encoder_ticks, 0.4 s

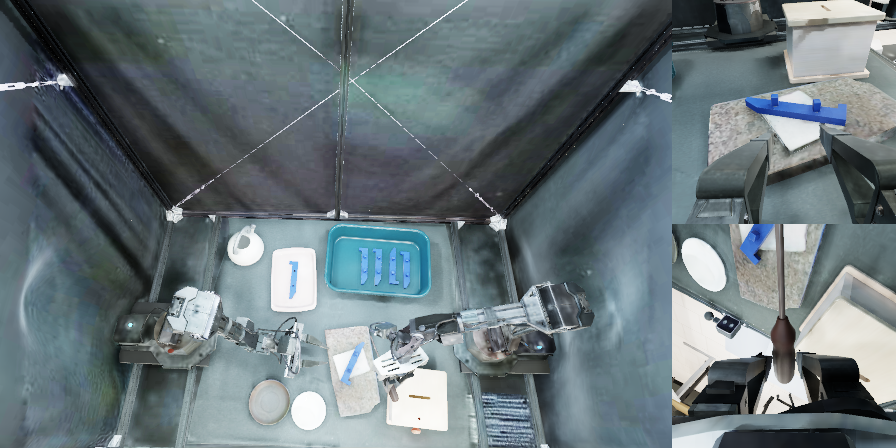R joints 7 -11 33 33 57 59, -146 -150 159, -49 18 -85, 30 -88 -36, 23. L joints -7 23 56 0 -70 0, -59 31 70, -13 -97 -18, -99 13 0, 34. Camera -219 19 1258, 45 -1 -89, 2 -100 2
2123,1922,2418,2426,2693,2715,23,1968,2312,2689,2046,1256,2053,34

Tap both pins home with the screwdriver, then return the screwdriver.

2202,1897,2441,2344,2656,3045,0,1968,2312,2689,2046,1256,2053,34
